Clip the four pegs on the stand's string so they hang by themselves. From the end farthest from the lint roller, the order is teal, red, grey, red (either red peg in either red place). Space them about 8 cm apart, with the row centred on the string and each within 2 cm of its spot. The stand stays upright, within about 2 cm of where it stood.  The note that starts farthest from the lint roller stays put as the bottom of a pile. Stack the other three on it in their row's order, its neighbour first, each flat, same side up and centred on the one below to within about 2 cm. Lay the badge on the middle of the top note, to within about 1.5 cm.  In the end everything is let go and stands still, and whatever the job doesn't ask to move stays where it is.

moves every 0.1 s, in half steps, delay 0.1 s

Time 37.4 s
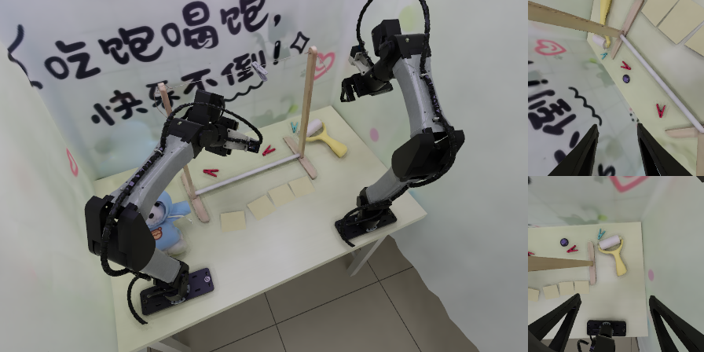C554 R571648430483589543593501536093 L480664399528572563474569432050

L485584509468488524500
L479588508466486524500
L483572507471488521500
L474582505467488522500
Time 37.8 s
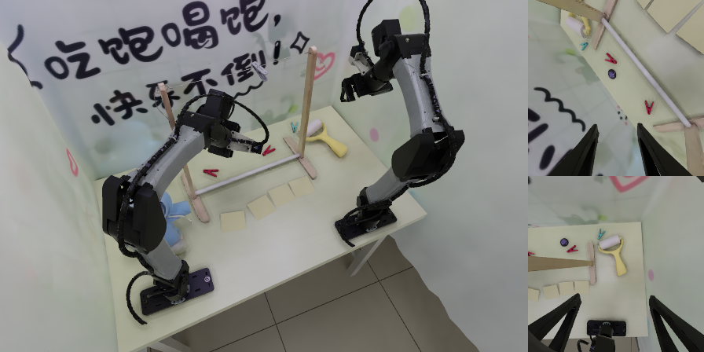C554 R571648430483589543593501536093 L478673402518582555473558423050

L466586504464486525500
L472570505469488522500
L460578505465488523500
L451582501462486523500
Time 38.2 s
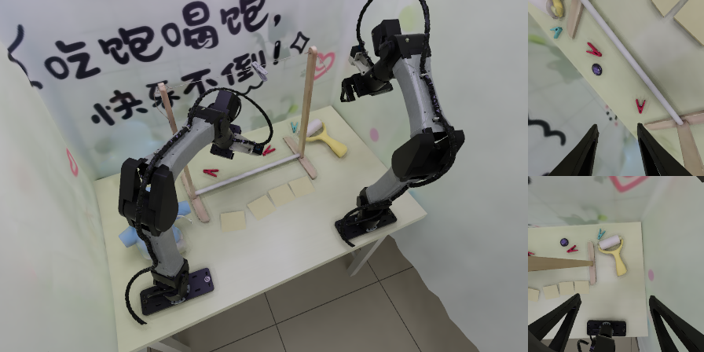C554 R571648430483589543593501536093 L475683405507590544473544414050

L453570500465488521500
L448580495463488521500
L449578487461490519500
L451574489462490517500
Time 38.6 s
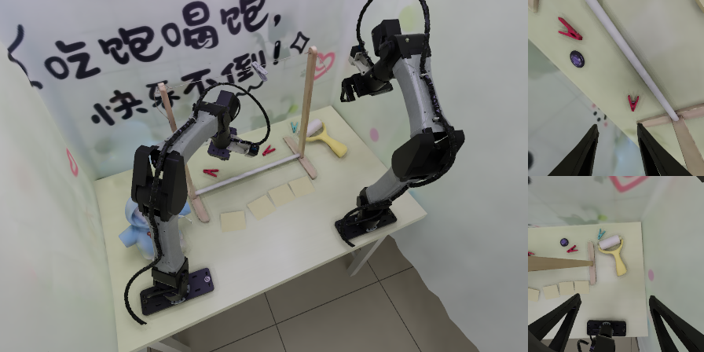C554 R571648430483589543593501536093 L467693408495595530477528407050

L461560487468492514500
L470556481474496511500
L476550480477498510500
L478548482479498508500
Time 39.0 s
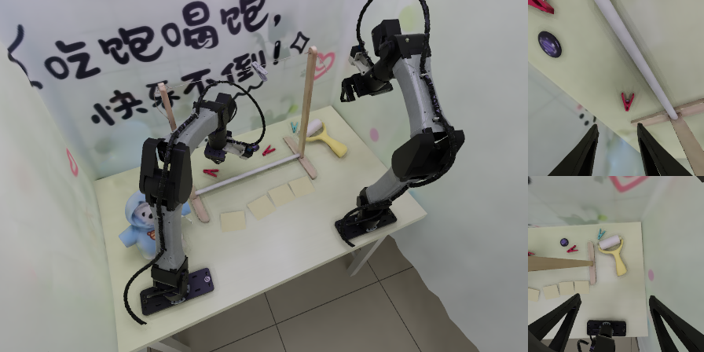C554 R571648430483589543593501536093 L463698409490597521480519404050

L479548484479498508500
L481544483481498508500
L485540482483500507500
L487538482483500505500
